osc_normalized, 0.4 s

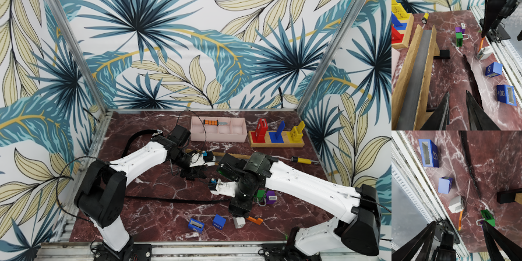R 135 -104 150, -5 5 -100, 94 -33 -6, 79. L 261 11 136, -13 -73 -67, -99 16 1, 29. Camera -116 55 865, 63 -1 -77, -1 -100 1

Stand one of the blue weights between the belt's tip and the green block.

[-0.097, 0.288, 0.030, -0.161, 0.063, -0.148, -0.69, 0.000, 0.000, 0.000, 0.000, 0.000, 0.000, 0.36]
